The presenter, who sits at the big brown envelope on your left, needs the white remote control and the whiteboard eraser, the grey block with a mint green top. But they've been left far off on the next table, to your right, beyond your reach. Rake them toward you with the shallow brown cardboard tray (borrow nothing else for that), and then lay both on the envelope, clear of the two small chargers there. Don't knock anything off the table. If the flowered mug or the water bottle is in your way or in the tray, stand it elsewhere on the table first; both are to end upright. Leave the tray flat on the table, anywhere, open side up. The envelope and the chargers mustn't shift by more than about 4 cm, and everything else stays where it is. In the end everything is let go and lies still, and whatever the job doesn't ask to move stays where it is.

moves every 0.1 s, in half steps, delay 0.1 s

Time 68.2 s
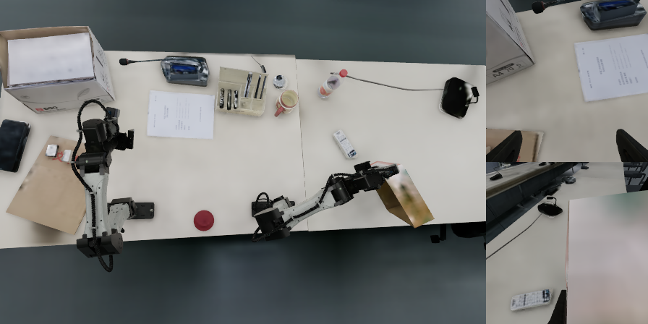C578 R668749291587534537538502408005 L424776324507577563599502487094

R498494500
R498494500
R498496500
hold
hold
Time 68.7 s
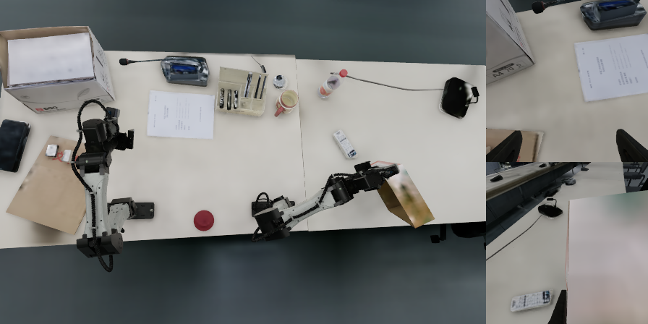C578 R668749291587533537538502408005 L424776324507577563599502487094

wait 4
R504490502502502496496
R508478504504504494496
R523456511511508487496
R537442518515512483496
R560458530517512479496
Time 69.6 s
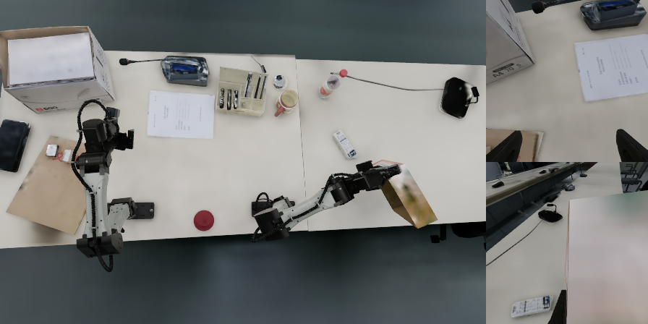C578 R669742292589526536537503407005 L424776324507577563599502487094

R578484537517512481496
R588516540513510483496
R588532542513506485496
R574534537511504485496
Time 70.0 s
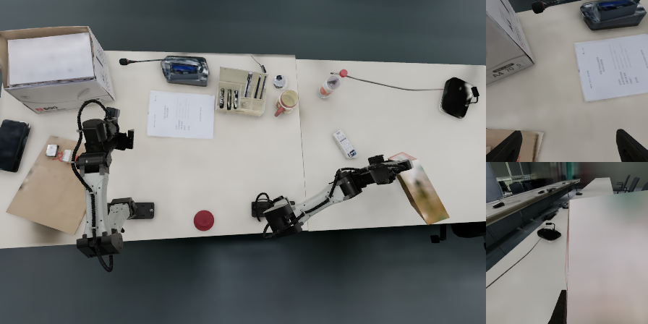C578 R681739298593515534534505406005 L424776324507577563599502487094

R572544537511502487496
R572552535509502487496
R572558535509502489496
R564560530506502492496
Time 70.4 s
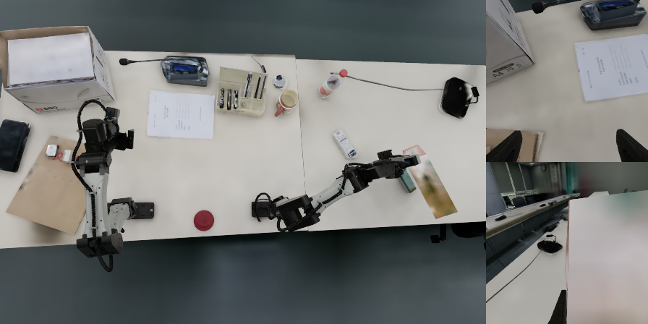C578 R692742304594504535535507406005 L424776324507577563599502487094

R553554523506502494496
R541546519506502494496
R535538514506502494496
R529536512
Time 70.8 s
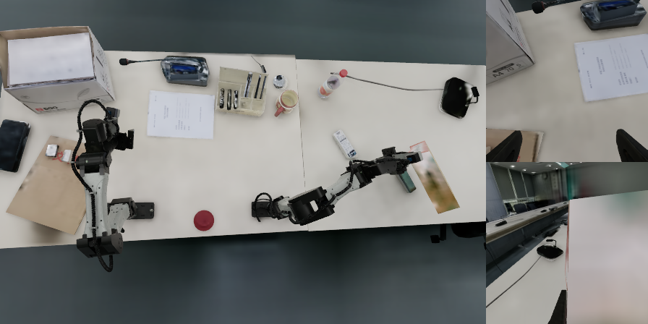C578 R699746307594499535535507407005 L424776324507577563599502487094

R527538510
R525536510502502500496
R525536510
R525532510
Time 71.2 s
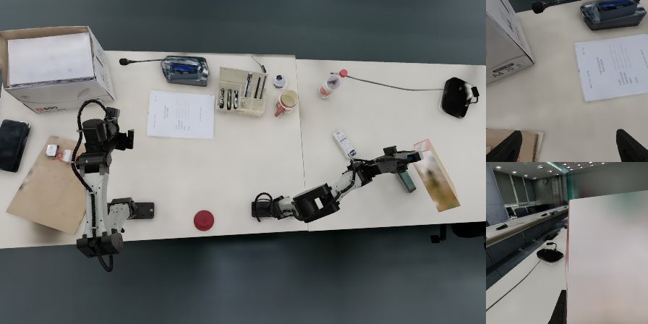C578 R702748309594496535535508407005 L424776324507577563599502487094

R525530510502502500496
R520524507
R516524505
R512524503
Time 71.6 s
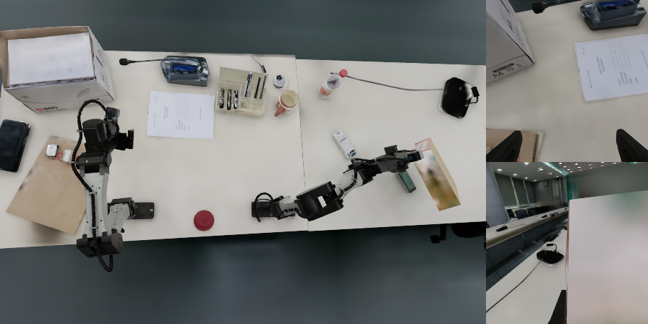C578 R703748309594495535535508407005 L424776324507577563599502487094

R512524501
R512528501
R512530503500502506496
R510528503500502506496
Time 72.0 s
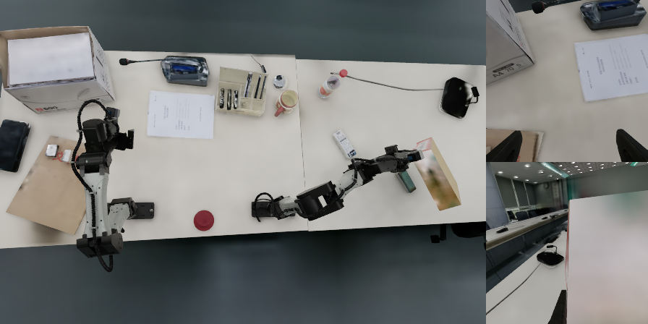C578 R704749310594494535535508407005 L424776324507577563599502487094

R506520500
R502508498
hold
hold
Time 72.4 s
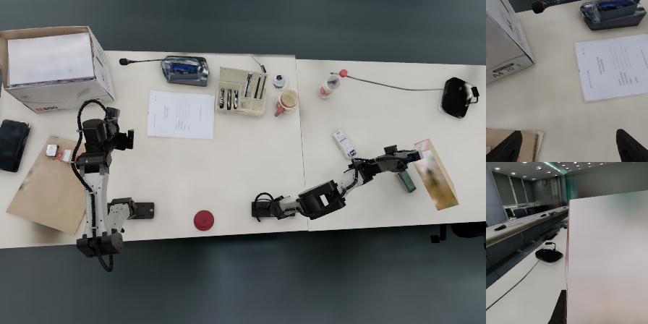C578 R705751310594496534534509406005 L424776324507577563599502487094

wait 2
R512504499500502500496
R526508498500506500496
R548524499498512502496
R564538498498516504496
R558558496498514506496
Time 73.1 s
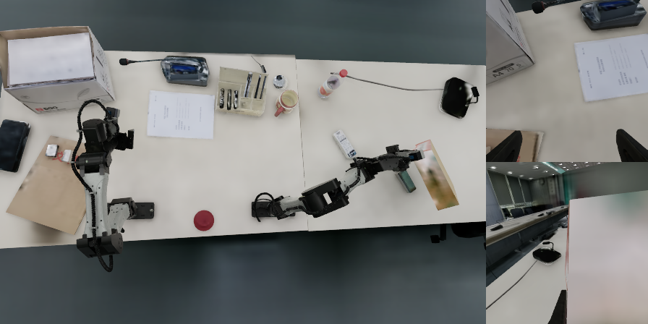C578 R710755311595497530531509405005 L424776324507577563599502487094

R547572493497512508496
R531558490498508506496
R523556491498506506496
R518560493497504508496
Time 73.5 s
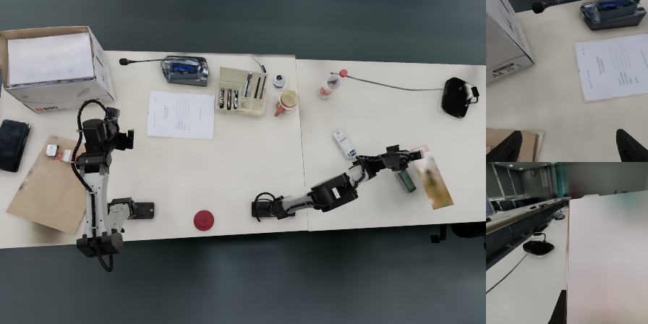C578 R716767311596504527526508404005 L424776324507577563599502487094

R514546493498504506496
R503546490495502510496
R493540486495502512496
R473536478493502518496
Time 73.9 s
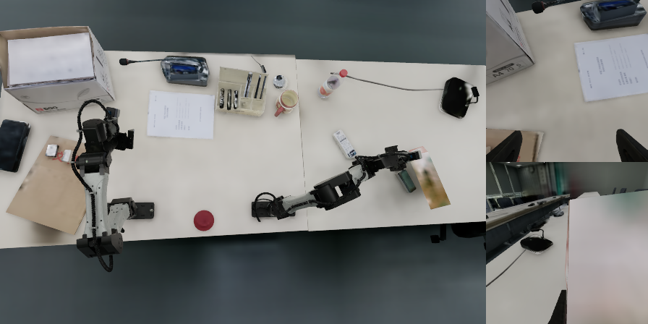C578 R717771311596505526526508404005 L424776324507577563599502487094

R456532471491502521496
R430528462490502527496
R413526456488502529496
R424530463488502527496
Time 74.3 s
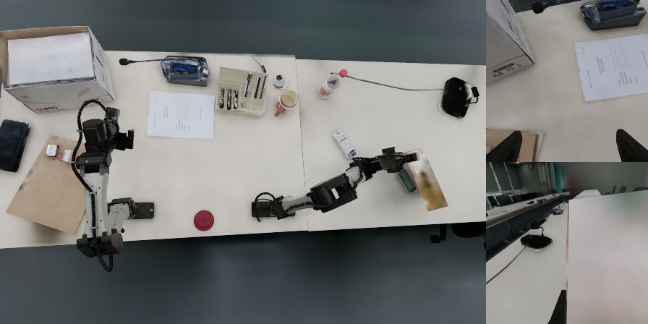C578 R710770308596508526525508404005 L424776324507577563599502487094

R420534463488502525496
R416538465489502523496
R402540462490500525496
R398542462491500523496
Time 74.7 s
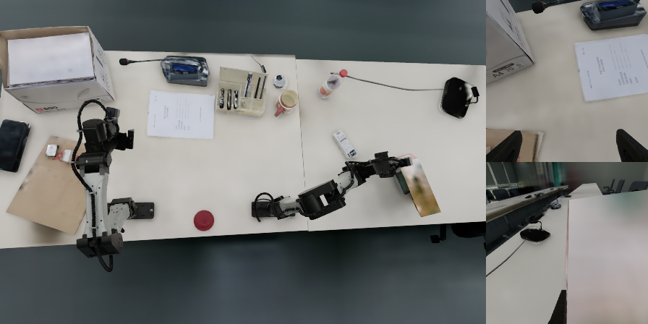C578 R700768302596513525524507403005 L424776324507577563599502487094

R398546464491500523496
R398548464491500521496
R423550475491502521496
R424552473491502519496
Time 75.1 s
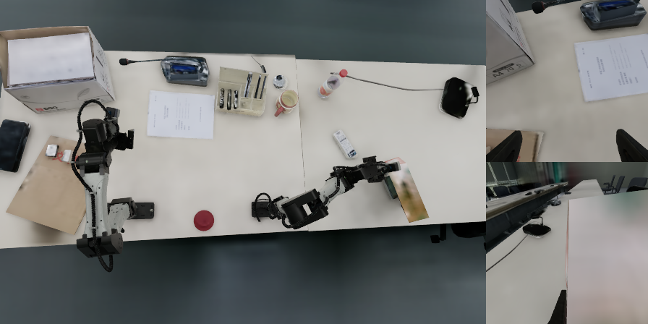C578 R686767297596515525524508403005 L424776324507577563599502487094

R418554471489502519496
R404556464489500519496
R400558460489502519496
R402558458489502519496
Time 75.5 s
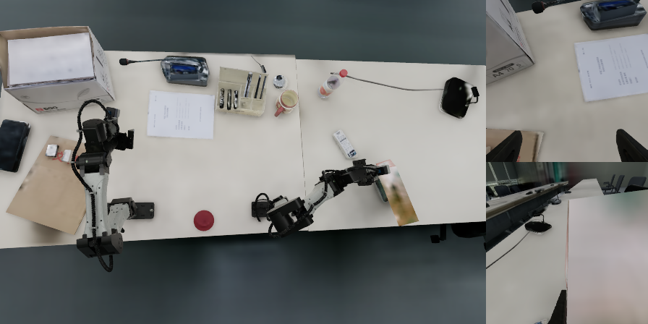C578 R675767293596515525524508403005 L424776324507577563599502487094

R422560467489502519496
R430560470489502519496
R434562472489502519496
R442562474489502519496
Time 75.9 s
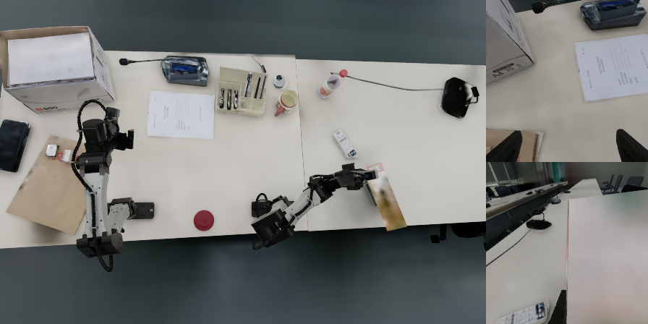C578 R664767289596515525524508403005 L424776324507577563599502487094

R453564477487502519496
R477554487487502519496
R492544494487500519496
R510514501487500519496
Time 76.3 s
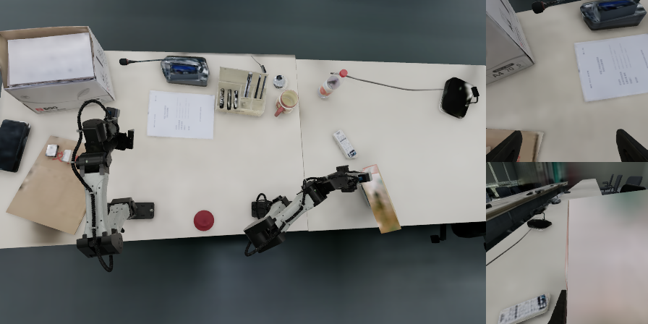C578 R660767288596514525524509403005 L424776324507577563599502487094

R528484508487500519496
R543448515489500515496
R549426517491500511496
R545424517493498510496
